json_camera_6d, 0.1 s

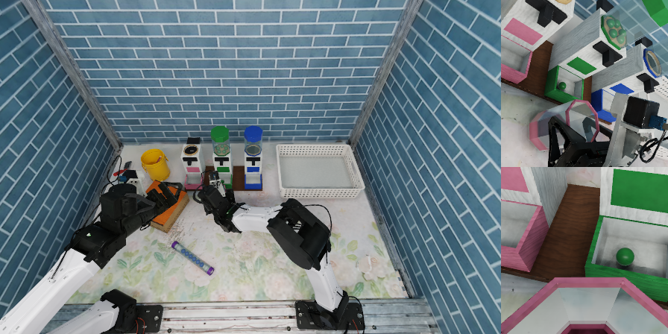R -127 103 937, -22 -28 93, 97 -18 18, 65. L -245 80 739, 35 -35 87, 72 -50 -49, 91. Camera 867, 0 -64 -77
{"right": {"position": [-0.127, 0.103, 0.937], "rotation": [-0.115, -0.943, -0.312, 0.968, -0.177, 0.177], "gripper": 0.065}, "left": {"position": [-0.245, 0.080, 0.739], "rotation": [-0.602, -0.794, -0.082, 0.720, -0.496, -0.486], "gripper": 0.091}}

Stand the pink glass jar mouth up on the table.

{"right": {"position": [-0.127, 0.113, 0.944], "rotation": [-0.151, -0.943, -0.297, 0.969, -0.201, 0.147], "gripper": 0.041}, "left": {"position": [-0.245, 0.080, 0.739], "rotation": [-0.603, -0.794, -0.082, 0.719, -0.496, -0.487], "gripper": 0.092}}
